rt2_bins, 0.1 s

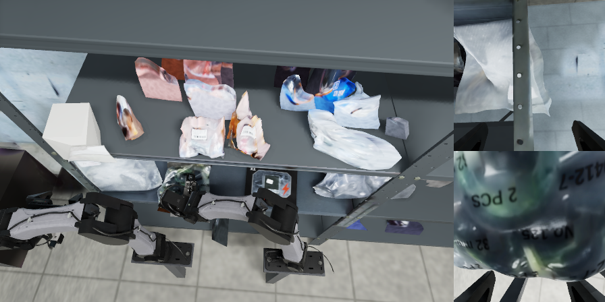R 168 161 426, 43 20 -88, 11 -98 -17, 78. L 107 515 598, 83 1 -56, 1 100 4, 92. Camera -179 15 1444, 50 1 -87, 6 -100 2

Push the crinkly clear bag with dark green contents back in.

0 128 128 128 128 128 127 38 128 128 128 128 128 128 0
